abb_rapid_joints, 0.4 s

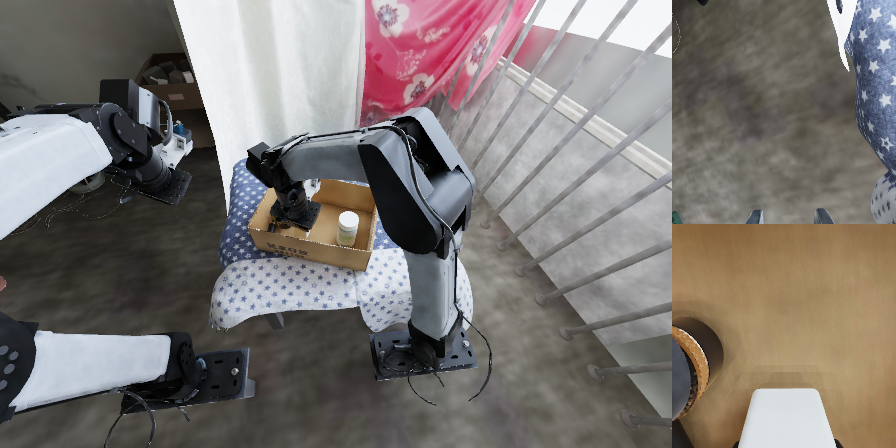R joints 42 114 83 -54 9 68, 309 11 71, 18 -5 -98, -45 -89 -4, 39. L joints 1 79 66 -50 -15 24, 329 282 192, 43 28 -86, -23 -89 -40, 27. Camera -65 -17 580, 59 -10 -80, -11 -99 4
T_ROB_R: MoveAbsJ [41.7,113.8,83.0,-53.5,9.1,68.3], vmax, fine, tool0;
T_ROB_R: g_MoveTo 38.8;
T_ROB_L: MoveAbsJ [0.9,79.0,65.7,-49.9,-15.4,23.6], vmax, fine, tool0;
T_ROB_L: g_MoveTo 26.9;

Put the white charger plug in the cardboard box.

T_ROB_R: MoveAbsJ [45.9,119.8,94.6,-57.2,7.0,63.8], vmax, fine, tool0;
T_ROB_R: g_MoveTo 26.8;
T_ROB_L: g_MoveTo 26.8;
